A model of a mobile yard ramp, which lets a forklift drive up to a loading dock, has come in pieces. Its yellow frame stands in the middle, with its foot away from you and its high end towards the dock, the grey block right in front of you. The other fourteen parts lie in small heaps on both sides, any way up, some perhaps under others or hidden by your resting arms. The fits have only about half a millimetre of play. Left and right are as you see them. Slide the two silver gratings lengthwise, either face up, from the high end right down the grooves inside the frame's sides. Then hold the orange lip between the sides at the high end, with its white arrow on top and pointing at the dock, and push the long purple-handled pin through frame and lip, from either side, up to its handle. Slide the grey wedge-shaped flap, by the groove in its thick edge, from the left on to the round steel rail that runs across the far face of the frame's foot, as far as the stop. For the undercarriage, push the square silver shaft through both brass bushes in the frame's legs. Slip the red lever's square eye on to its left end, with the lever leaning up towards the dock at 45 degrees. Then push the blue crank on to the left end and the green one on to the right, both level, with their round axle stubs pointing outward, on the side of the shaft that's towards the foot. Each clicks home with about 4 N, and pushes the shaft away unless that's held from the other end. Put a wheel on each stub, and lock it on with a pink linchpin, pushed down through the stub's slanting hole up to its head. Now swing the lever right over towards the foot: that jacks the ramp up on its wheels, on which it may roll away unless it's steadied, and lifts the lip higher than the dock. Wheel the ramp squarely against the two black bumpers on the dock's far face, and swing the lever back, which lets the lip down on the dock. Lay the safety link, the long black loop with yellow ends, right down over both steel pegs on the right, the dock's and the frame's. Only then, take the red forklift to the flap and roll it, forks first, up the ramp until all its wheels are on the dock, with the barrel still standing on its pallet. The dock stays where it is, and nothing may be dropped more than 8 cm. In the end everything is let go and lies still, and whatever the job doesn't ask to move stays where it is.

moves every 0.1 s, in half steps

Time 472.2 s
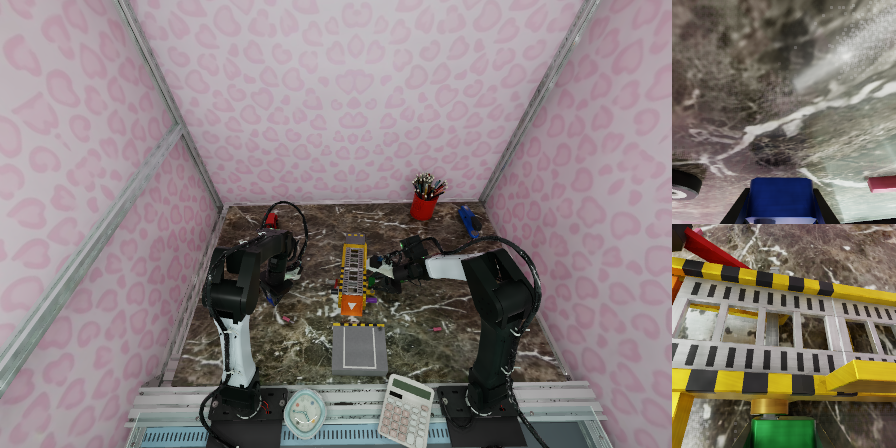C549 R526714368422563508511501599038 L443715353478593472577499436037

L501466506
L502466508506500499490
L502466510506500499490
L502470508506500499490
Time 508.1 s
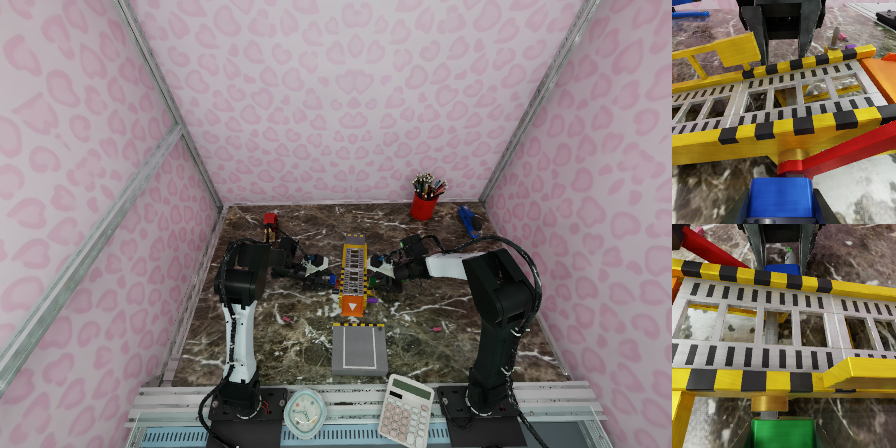C549 R527714368423564506511504599038 L494713370594534491491500400038

R469474499507490515490 L525484484498508490490
R469474499507490515490 L527484484500508490490
R469474499507490515490 L527484484498508490490
R469474499507490515490 L525484484500508490490
R469474499507490515490 L525484484500508490490
R469474499507490515490 L525484484500508490490
R469474499507490515490 L525484484498508490490
R469474499507490515490 L527484484498508490490
R469474499507490515490 L527484484500508490490
R472484496506490511490 L522490487498504492490
R476492493508492507490 L518496490499502496490
R476492493508492507490 L516498488
R474492491508490508490 L521496485499506496490
R471490490506490509490 L527496482499508494490
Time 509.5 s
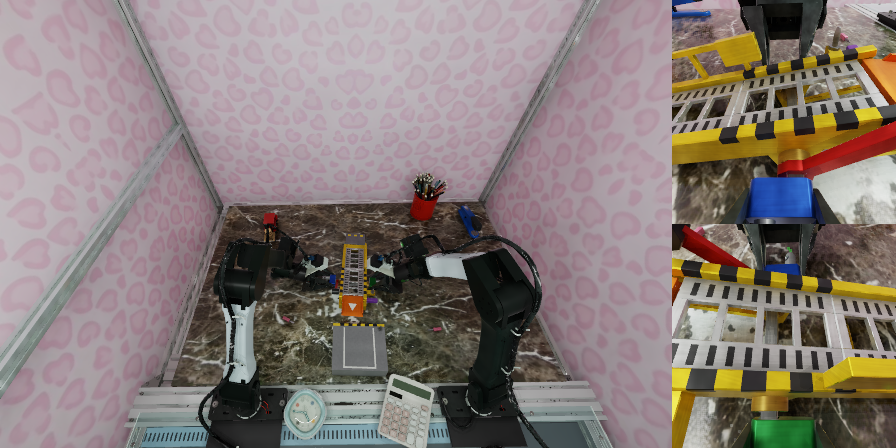C549 R527714368423564506511503599038 L494713370594534492492500400038

R469488488506488511490 L528494480499508494490
R466488485507486513490 L530494477498510492490
R466488485507486513490 L530494477498510492490
R466488487507488513490 L530494477499510494490
R466488487507488515490 L530494477499510496490
R468488486508488519490 L530494479500510498490
R468488486508488517490 L528494480500510498490
R466488487508488517490 L528494480502510498490
R466488487506488511490 L526494480500508492490
R466488485505488505490 L525494482499508486490
R466488487505488505490 L525494482499508486490
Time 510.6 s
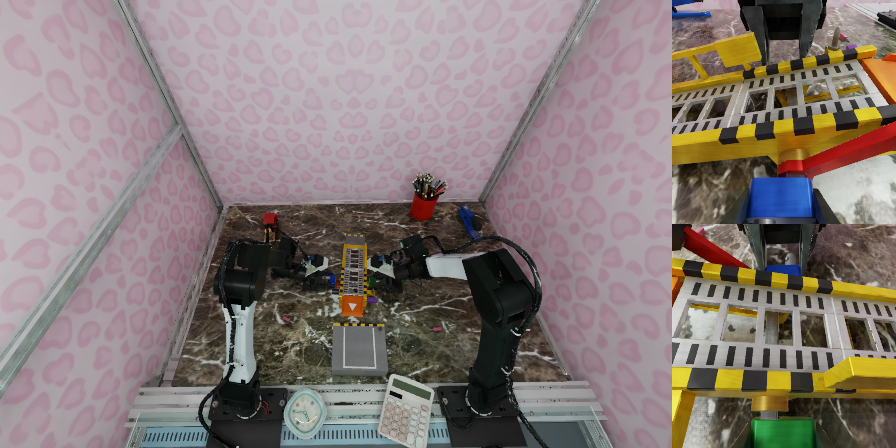C549 R527714368423564506510503599038 L494713370594534492491500400038

R466488487505488505490 L524494480497508488490
R466488487506486509490 L528494478498506490490
R468488486505482513490 L530494477497504495490
R466488487505482513490 L528494478497504495490
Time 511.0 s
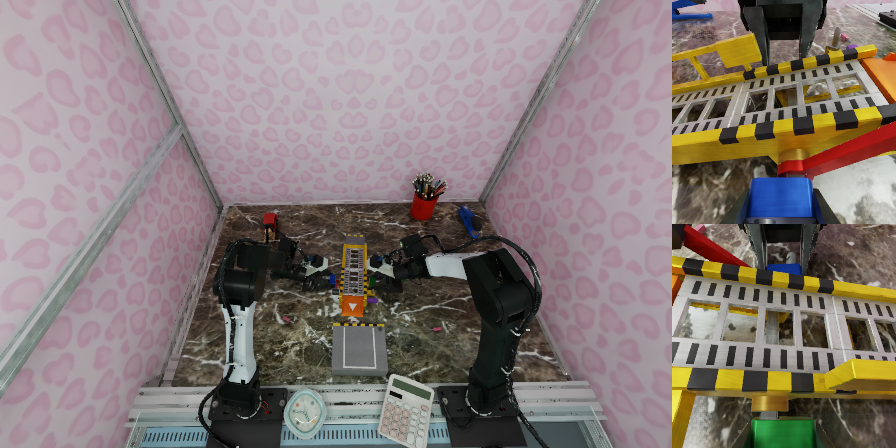C549 R527714368424564506509502600038 L494713370594533493493501400038

R466488487505484513490 L528494480497506495490
R466488485503492514490 L529494481497512495490
R466488485503498514490 L530494479499520494490
R466488485503498514490 L531494481499518494490
